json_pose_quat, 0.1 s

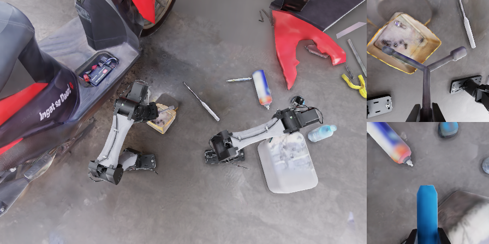R 107 -460 241, 35 -26 -90, -59 -80 0, 22. L 175 96 233, 9 -39 -91, 7 -91 40, 14. Camera -164 -5 1298, 27 -2 -96, -8 -100 0
{"right": {"position": [0.107, -0.460, 0.241], "rotation": [0.071, 0.926, -0.305, 0.211], "gripper": 0.022}, "left": {"position": [0.175, 0.096, 0.233], "rotation": [0.203, 0.977, 0.045, 0.039], "gripper": 0.014}}

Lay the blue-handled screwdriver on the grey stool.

{"right": {"position": [0.074, -0.486, 0.249], "rotation": [0.085, 0.900, -0.368, 0.220], "gripper": 0.000}, "left": {"gripper": 0.000}}
